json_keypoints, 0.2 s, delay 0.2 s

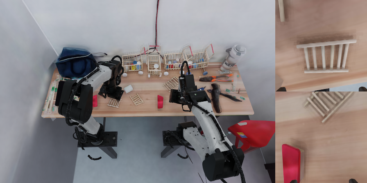R 195 -194 111, 46 9 -88, -10 -98 -16, 54. L 213 156 64, -12 5 -99, -32 -95 -1, 78. Camera -193 18 894, 48 -1 -88, -1 -100 0
{"right": {"points": [139.1, -205.8, 217.0, 198.6, -158.0, 117.3, 190.9, -230.8, 105.4]}, "left": {"points": [228.1, 150.3, 182.5, 197.8, 110.0, 63.1, 228.8, 202.5, 63.9]}}

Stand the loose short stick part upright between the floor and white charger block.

{"right": {"points": [130.6, -218.6, 217.4, 190.1, -161.7, 122.3, 190.8, -235.9, 108.3]}, "left": {"points": [233.0, 147.3, 175.9, 202.1, 105.5, 57.1, 233.4, 199.0, 57.0]}}
